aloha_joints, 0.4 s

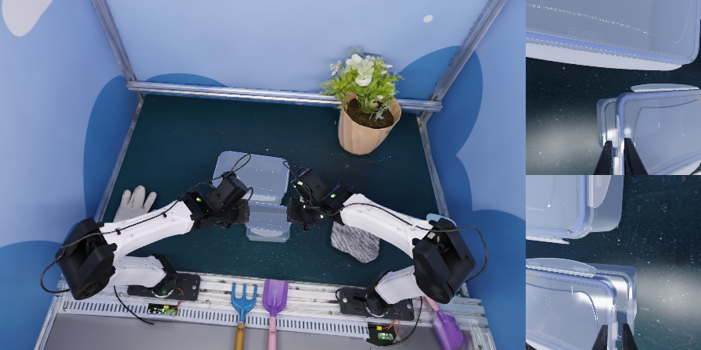R joints 51 83 52 -34 -7 50, 211 -51 100, 20 38 -90, -2 -92 -39, 7. L joints -46 68 40 -27 -2 -44, 210 94 109, 41 -36 -84, -2 -92 39, 7. Camera -192 21 987, 52 2 -85, 8 -100 2
[-0.809, 1.185, 0.693, -0.472, -0.040, -0.776, 0.07, 0.883, 1.441, 0.903, -0.597, -0.125, 0.881, 0.08]

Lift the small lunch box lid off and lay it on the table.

[-0.208, 0.847, 0.523, -0.759, 0.426, -0.053, 0.00, 1.205, 1.739, 1.220, -0.614, 0.115, 1.288, 0.00]
